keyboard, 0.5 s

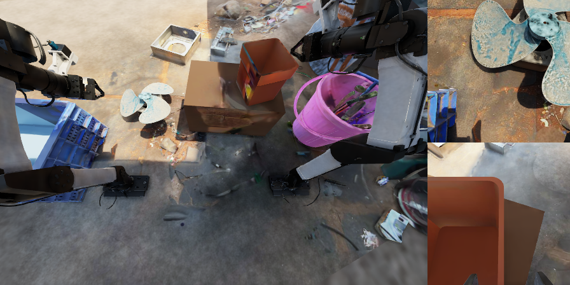R 294 278 455, -25 63 74, 94 -1 33, 43. L -430 398 352, -2 87 49, 100 2 -1, 95. Camera 710, 4 92 39, 100 -5 0

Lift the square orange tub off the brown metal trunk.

R> a12 f34 w24 k6 e1 l2 x4
